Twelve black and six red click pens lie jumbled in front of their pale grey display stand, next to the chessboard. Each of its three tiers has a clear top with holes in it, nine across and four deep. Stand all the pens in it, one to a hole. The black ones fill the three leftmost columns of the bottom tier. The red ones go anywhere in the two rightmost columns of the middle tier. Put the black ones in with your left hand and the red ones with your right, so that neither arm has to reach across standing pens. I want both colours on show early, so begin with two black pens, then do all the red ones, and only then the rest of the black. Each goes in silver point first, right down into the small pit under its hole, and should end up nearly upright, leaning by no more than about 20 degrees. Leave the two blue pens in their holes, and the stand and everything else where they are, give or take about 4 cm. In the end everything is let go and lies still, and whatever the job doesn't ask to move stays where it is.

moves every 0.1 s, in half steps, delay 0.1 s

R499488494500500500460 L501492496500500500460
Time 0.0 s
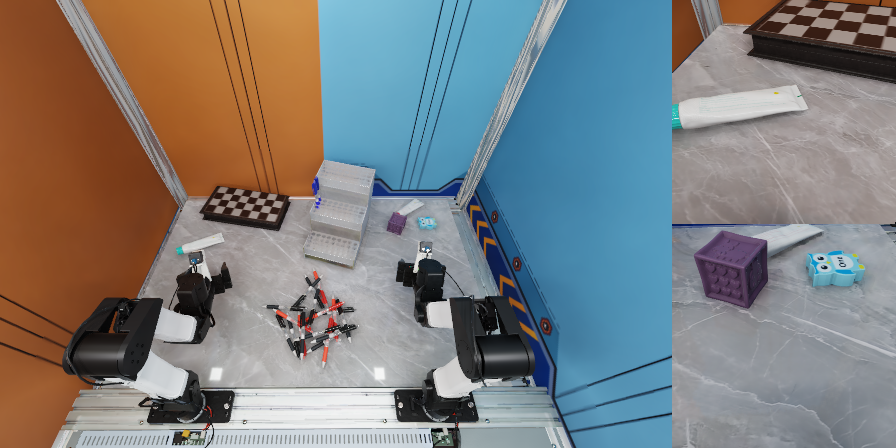C550 R566697379514544589599496486096 L399695374477532592597507522096

R500476488500500500460 L500482490500500500460
R496444475500498500460 L500458478500500500460
R492414466500496498471 L500438467502500500471
R466396476491482492481 L520438467496508499480
R439390491482468487495 L538456470484514499494
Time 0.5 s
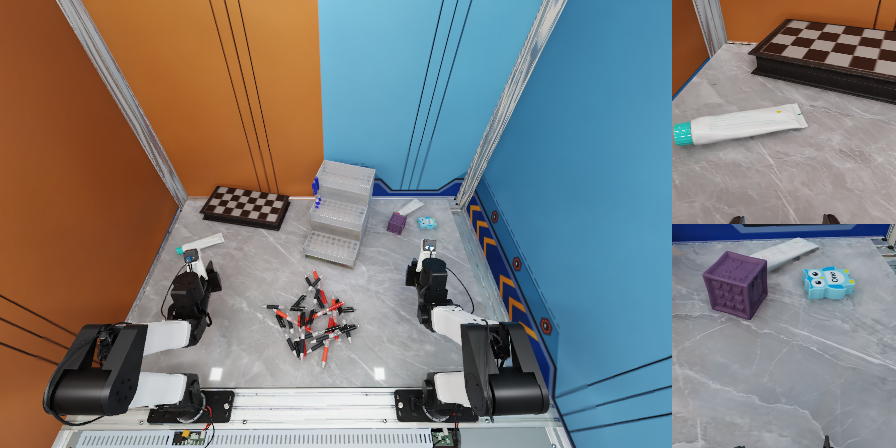C550 R566688376514543589599496487031 L399685371477528593597506523031

R409388498473450479500 L582478486467532500500
R392394489466440474500 L616480498459546503500
R391400459462434471500 L642480488455556504500
R394398435463432469500 L651482469450562506500
R408402401465432470500 L645480438450562508500
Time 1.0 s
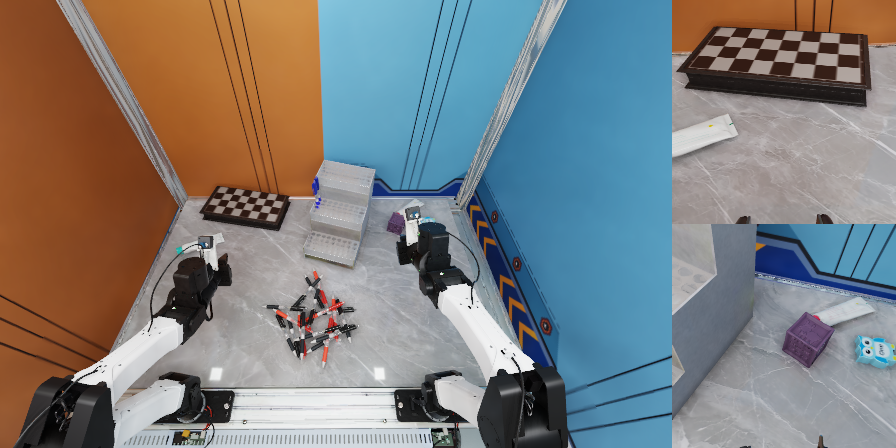C550 R548659378492549587597485518028 L419674370500540592600507497029

R417404380466432472500 L636472418450562510500
R433410357470434475500 L620468391451562512500
R444416342472436475500 L605466374453560514500
R457426326474436477500 L581466358455558515500
R469434316475438477500 L560468350457554515500
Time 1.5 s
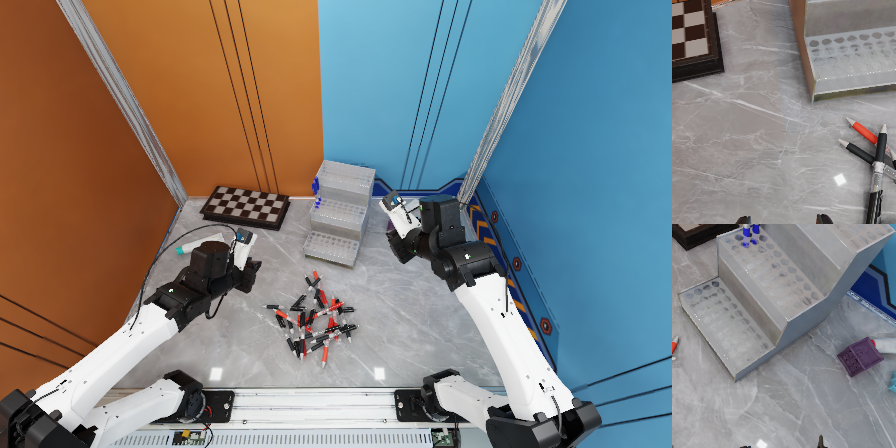C550 R533634359468561573580475555028 L447664356533561572589505455029

R484446312477440480500 L532476372465542514500
R494456312479442482500 L514486397471532513500
R503476342480454486500 L497498435480518511500
R506490373484464489500 L493502460487510506500
R504506419485476491500 L496500479493506503500
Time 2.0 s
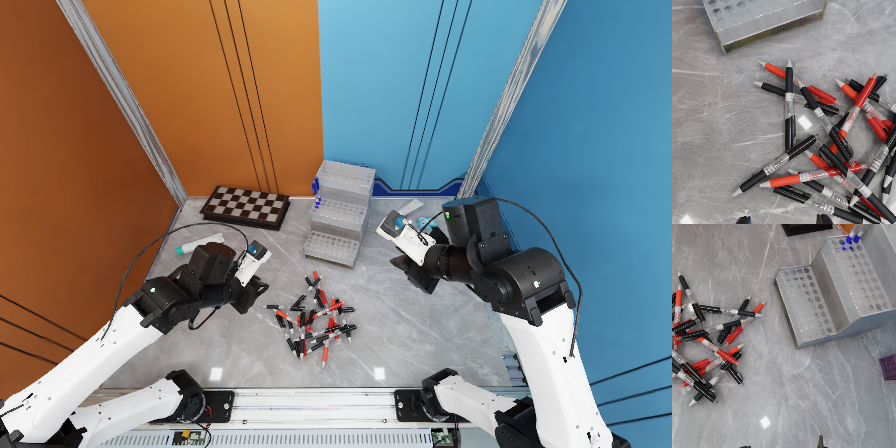C550 R530620330453569556555473579028 L455659338543574551576500435029

R502510452489484494500 L498492487
R499506473492490497500 L499488492
R497500481496494499500 L501486496
R496496485 L501486496
R496494487 L500488498
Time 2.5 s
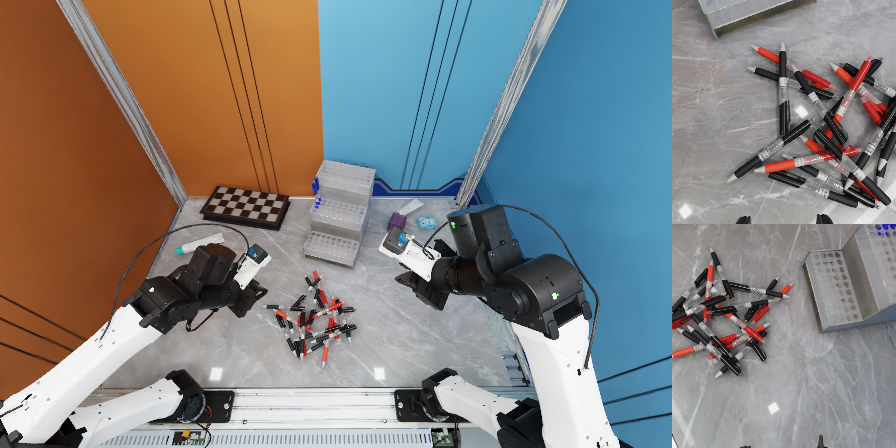C550 R531621323452573549549476584028 L454660336543577548575499434029

R498494489 L500492498
R499498494
R499498496
hold
hold
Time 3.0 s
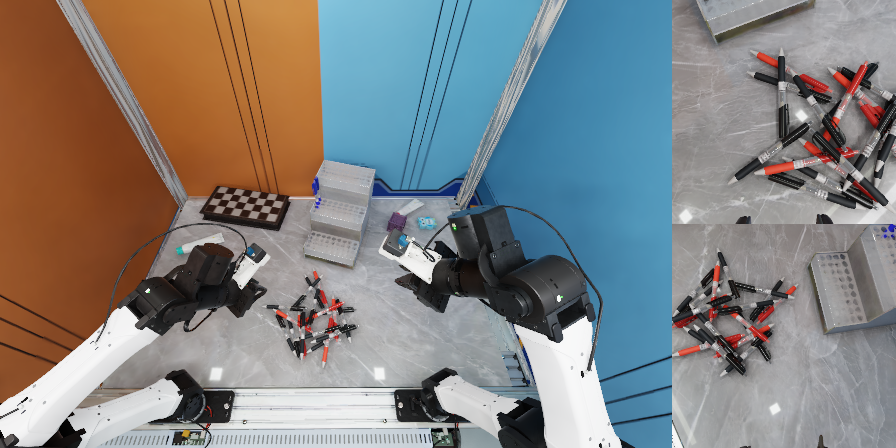C550 R531620322451573548548476585028 L454659336544576548574500433029

hold
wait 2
L510514500488496500500
L522526500474492498500
L546556494440480496500
L563582487414470495500
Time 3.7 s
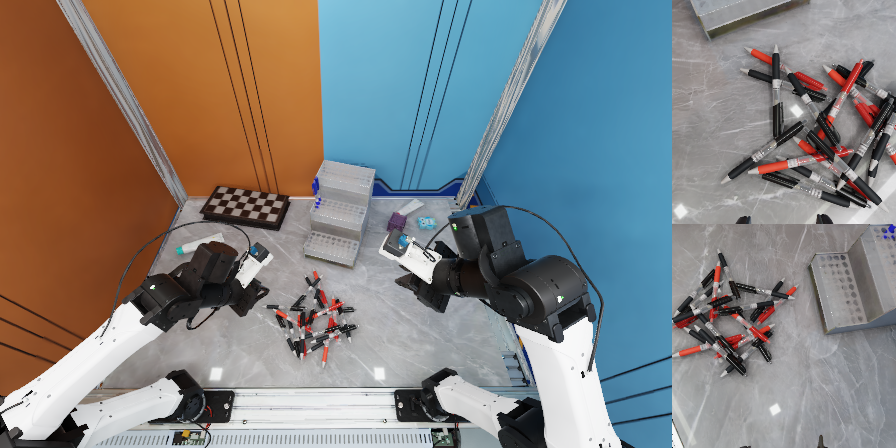C550 R531620322451573548548476585028 L456660336544578544575496434029

L572602472392456500500
L572610458381446506500
L564606446382436514500
L557602443384432523500
L538596444405440524500
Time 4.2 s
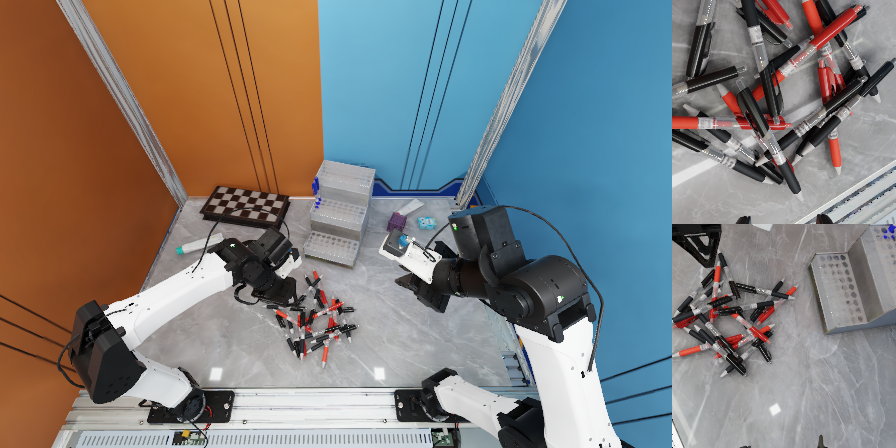C550 R531620322451573548548476585028 L472680334534594497589467468029

L523588449423450523500
L507566459450466518500
L499548469470478511500
L494530477483486507500
L489524480486490508500
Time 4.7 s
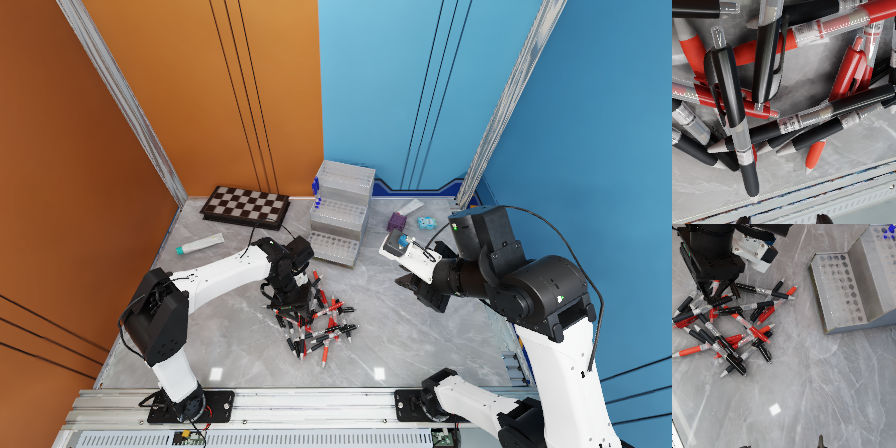C550 R531620322451573548548476585028 L478693330530591473595469500029

L489520482488494508500
L487518483488494508500
L487518483488496508500
L487518483488496508500
L487516483489496506500
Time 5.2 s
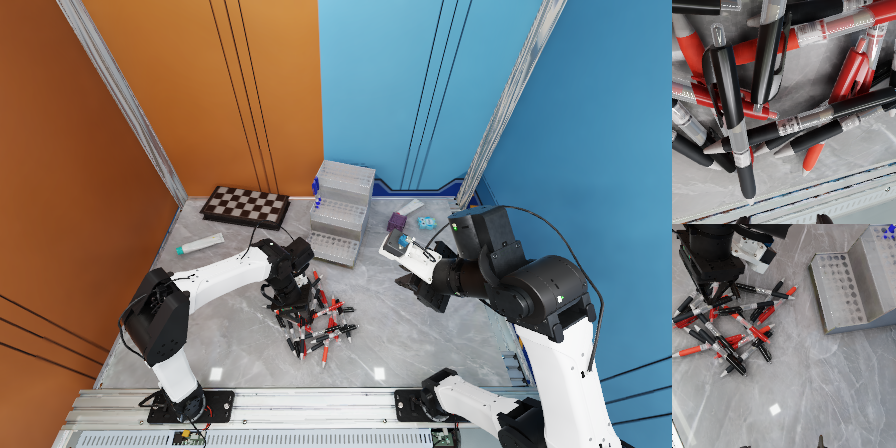C550 R531620322451573548548476585028 L478693329530591472595469503029

L488514486491498507500
L492508490493498505500
L495502495
L496500497
hold
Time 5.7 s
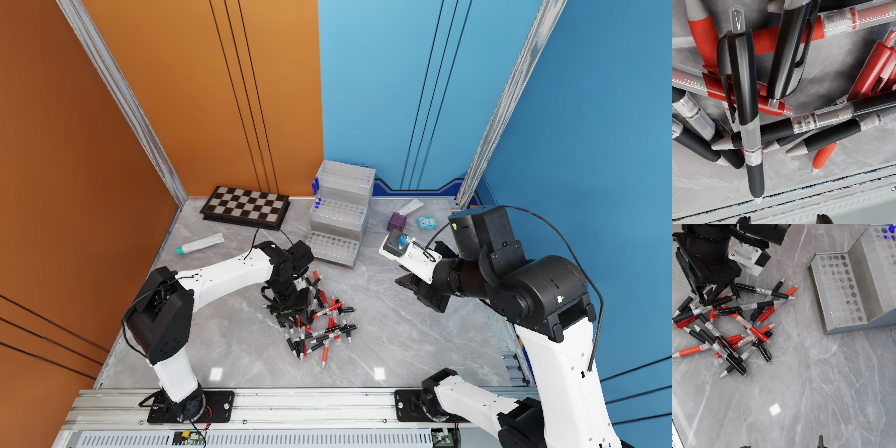C550 R531620322451573548548476585028 L477696327528591469596472505029

hold
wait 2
L500506500
L500514500
L498532500
L499548504
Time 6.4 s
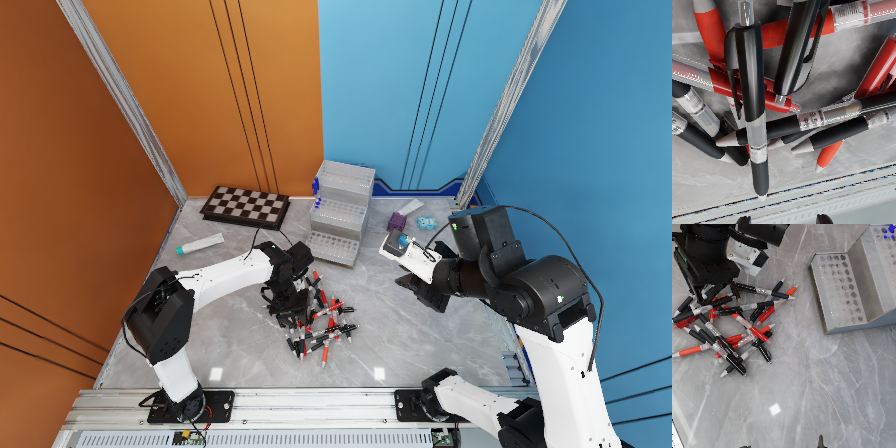C550 R531620322451573548548476585028 L476696326527591467596473506029

L505556507
L508558512
L512550514507502495500
L514542515507502495500
L514528515507502495500
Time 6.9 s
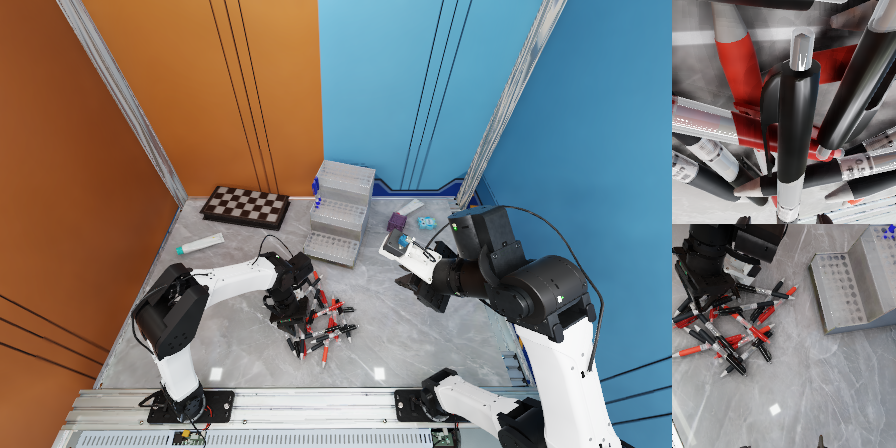C550 R531620322451573548548476585028 L474707325525590465597475506029

L512520514507502495500
L508512512507500495500
L507508509507500497500
L505504509505502497500
L505502509
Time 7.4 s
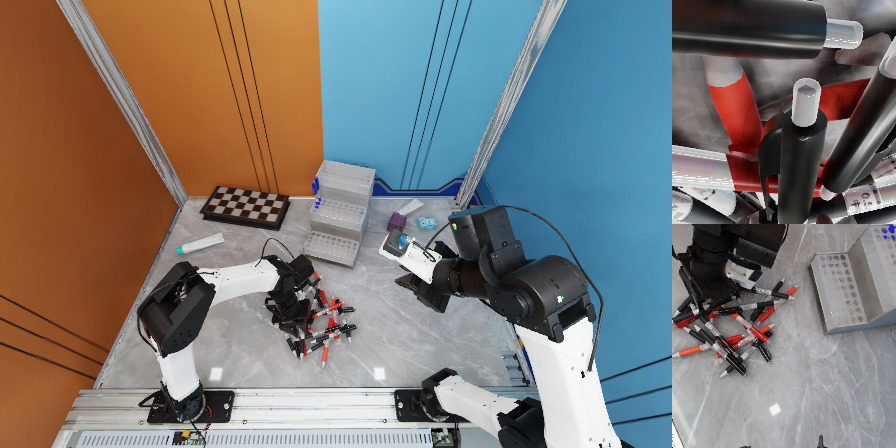C550 R531620322451573548548476585028 L475710326526590466596474506029

L505502509
L507502507
L505502507
L503502507
L501502504
hold
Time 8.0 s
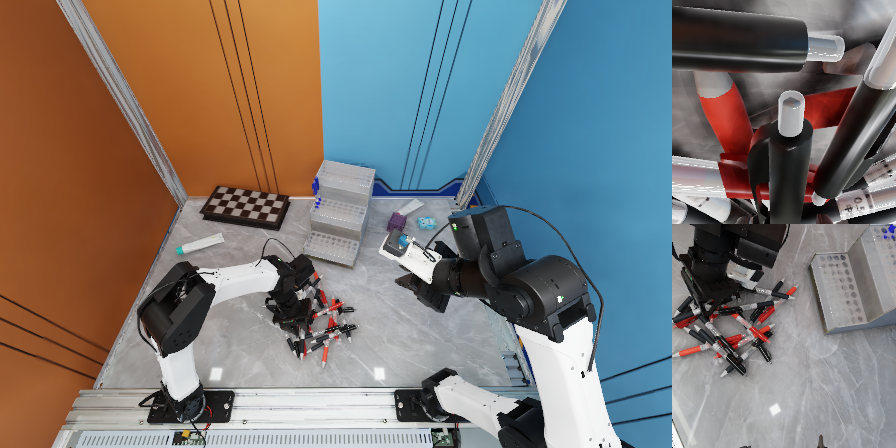C550 R531620322451573548548476585028 L476710327527591467596473505029

hold
hold
L498500500502500500478
L498500500502500500478
L498500500500500500490
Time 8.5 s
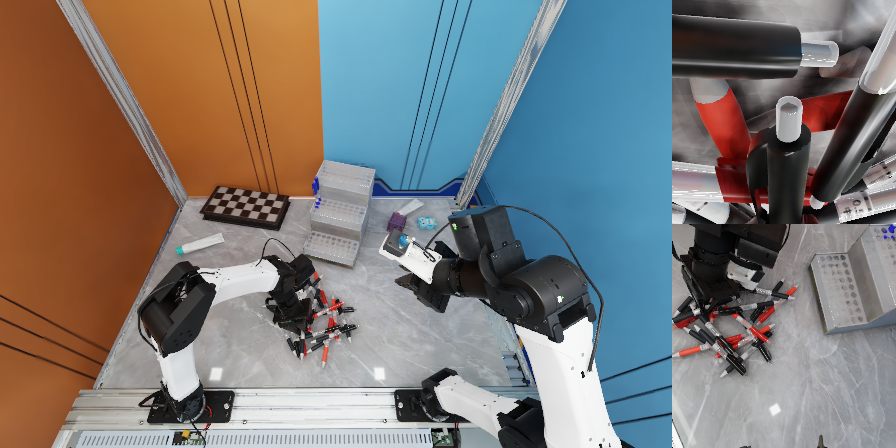C550 R531620322451573548548476585028 L476710327528591468596472505014

hold
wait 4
L498492498
L496484497500500502500
L508460512507502493500
L520438528515504484500
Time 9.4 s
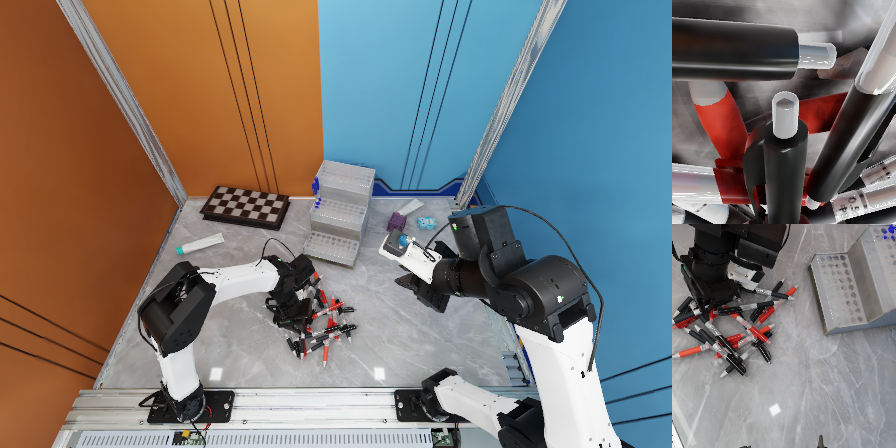C550 R531620322451573548548476585028 L476710327528591468596472505010

L548412573543510461500
L577390617567516439500
L590370649588520424500
L597354667602524416500
L588336670606524413500
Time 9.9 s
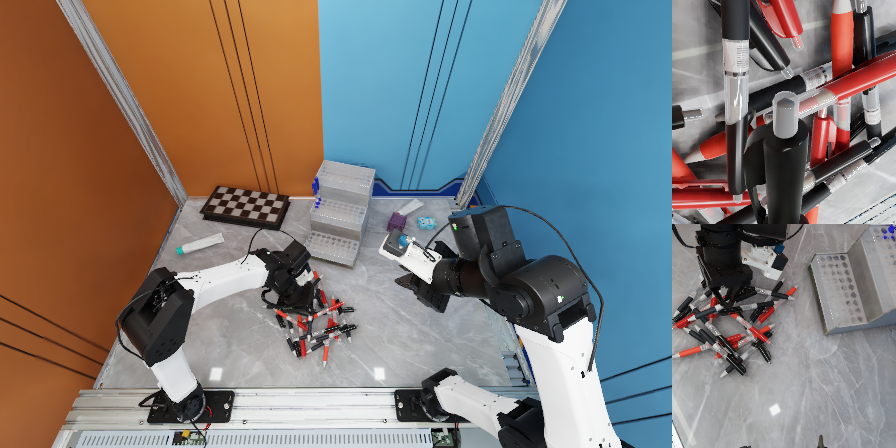C550 R531620322451573548548476585028 L483698340547588489587452488010

L577320664609524411500
L550310657610524415500
L532300654614524418500
L502288640624524426500
L480280626635524434500
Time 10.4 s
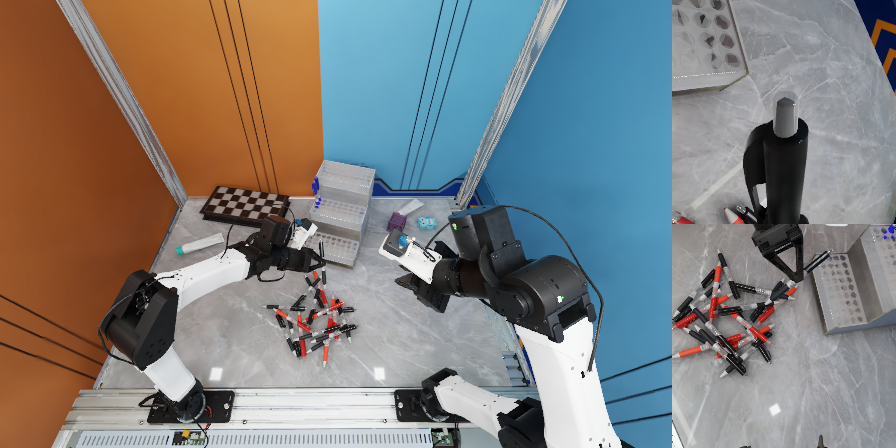C550 R531620322451573548548476585028 L491676369581554525558437448010

L444312624646506464500
L419344630652486490500
L430430614627472516500
L446498598600464530500
L491550565562474527500
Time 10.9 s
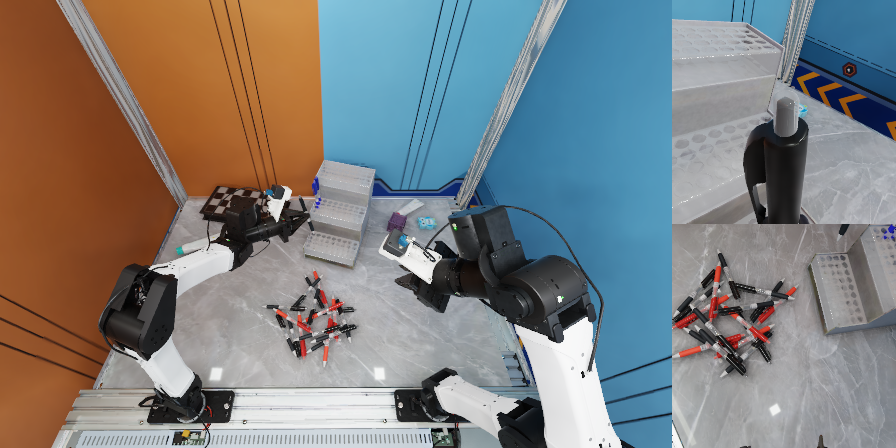C550 R531620322451573548548476585028 L479656393584515553555482418010

L520570546535486520500
L542548542523494510500
L554522542520500503500
L543488544521502497500
L533462544524502492500
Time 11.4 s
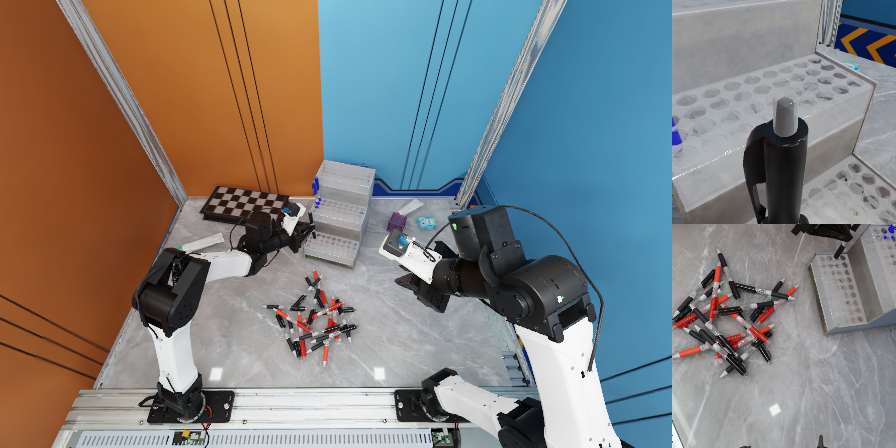C550 R531620322451573548548476585028 L483677400578523558560498420010

L519448532524500492500
L515450521522500492500
L509452516519500493500
L509452516519500493500
L510454514517500493500
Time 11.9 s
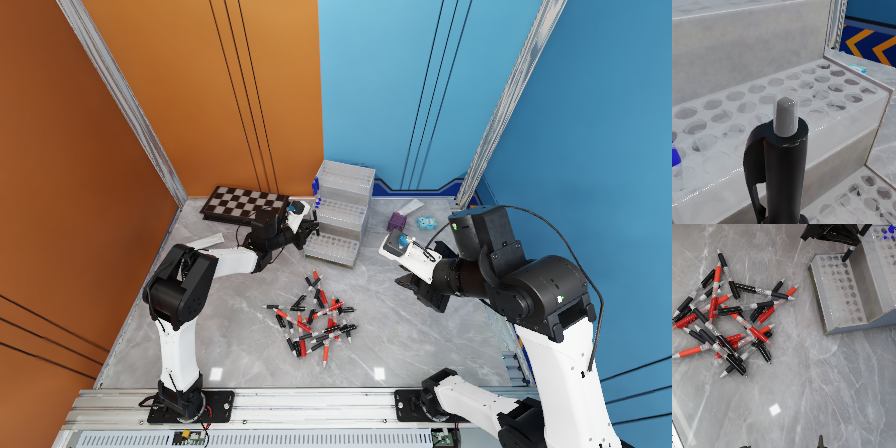C550 R531620322451573548548476585028 L485677403578522559561500421010

L510454514517500493500
L508458512517502493500
L505470507511502494500
L501486504507500497500
hold
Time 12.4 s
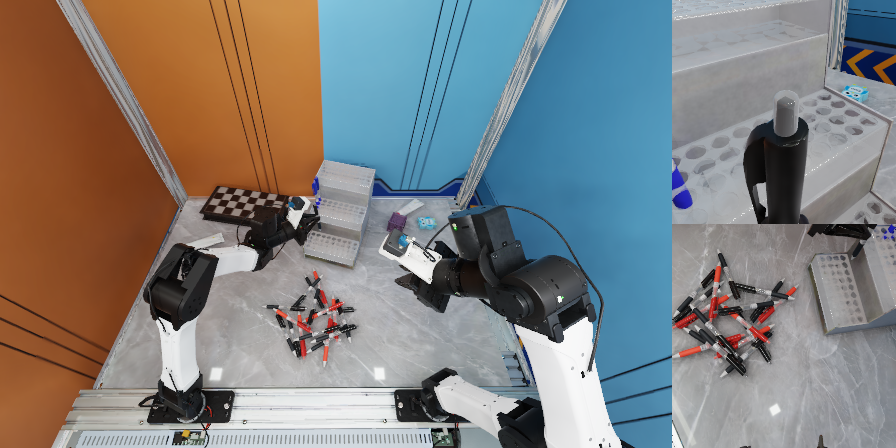C550 R531620322451573548548476585028 L486672405578515560561504421010

hold
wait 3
L502508500
L504514501
L508526503495500503500
L513534506495500503500
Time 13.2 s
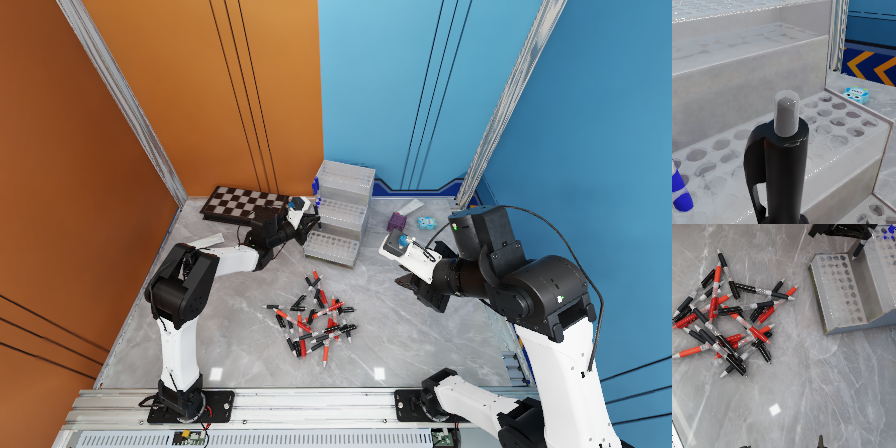C550 R531620322451573548548476585028 L486672405578514560561504420010

L513534506
L513536506497500504500
L508530503
L505522505
L504510503
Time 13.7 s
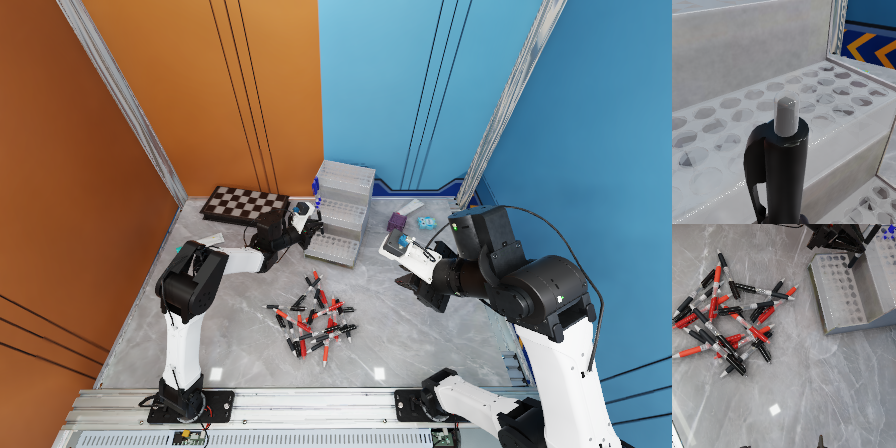C550 R531620322451573548548476585028 L488680406578518560560503420010

L502506502
hold
hold
hold
hold
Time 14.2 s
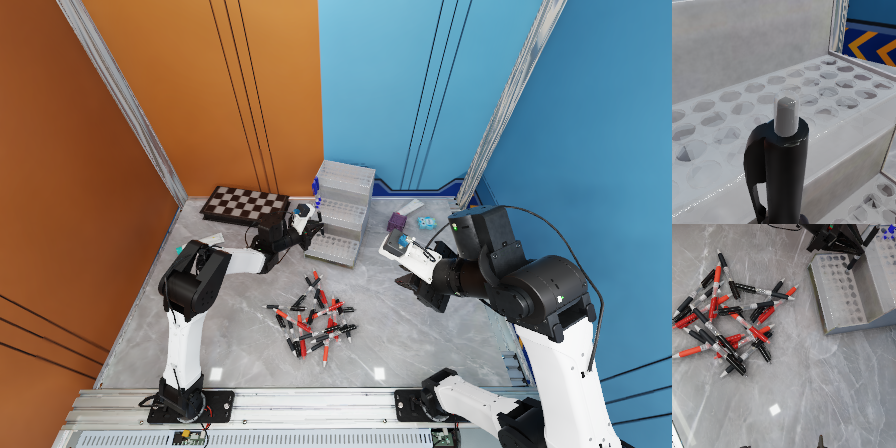C550 R531620322451573548548476585028 L488682407578517560560503420010

hold
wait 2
L502504500
L500508500
L500516502
L500522502
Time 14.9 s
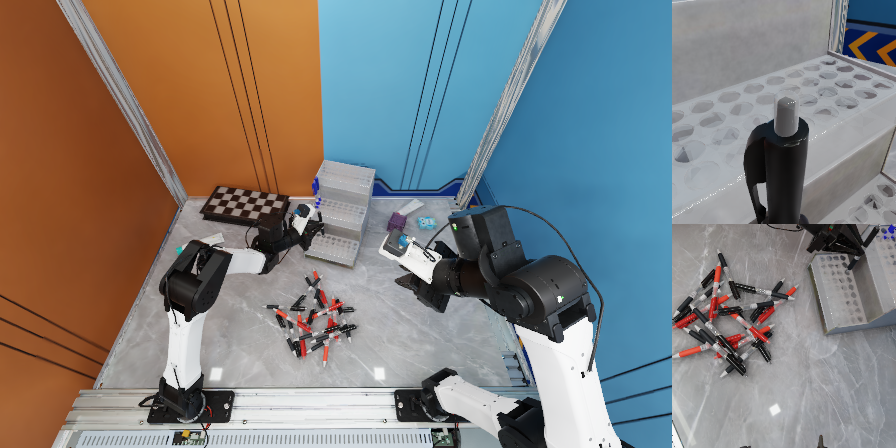C550 R531620322451573548548476585028 L489682407578517560560504420010

L501530504498498500500
L503532507495498503500
L505532507493500505500
L507530509490500508500
L505530507488500508500
